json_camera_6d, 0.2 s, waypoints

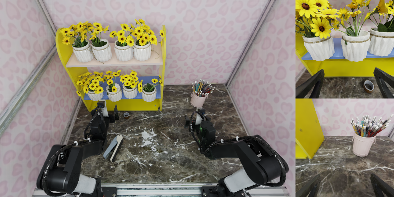R 275 107 900, -5 -56 83, 100 -4 3, 94. L -231 49 872, -3 -69 72, 100 -2 2, 94. Camera 881, -1 -64 -77
{"right": {"position": [0.275, 0.107, 0.900], "rotation": [-0.015, -0.828, -0.561, 0.999, -0.038, 0.030], "gripper": 0.094}, "left": {"position": [-0.231, 0.049, 0.872], "rotation": [-0.006, -0.724, -0.690, 1.000, -0.023, 0.016], "gripper": 0.094}}

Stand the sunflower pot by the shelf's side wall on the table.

{"right": {"position": [0.256, 0.094, 0.894], "rotation": [0.011, -0.823, -0.568, 1.000, 0.015, -0.003], "gripper": 0.094}, "left": {"position": [-0.221, 0.037, 0.868], "rotation": [-0.014, -0.743, -0.669, 1.000, -0.029, 0.011], "gripper": 0.094}}
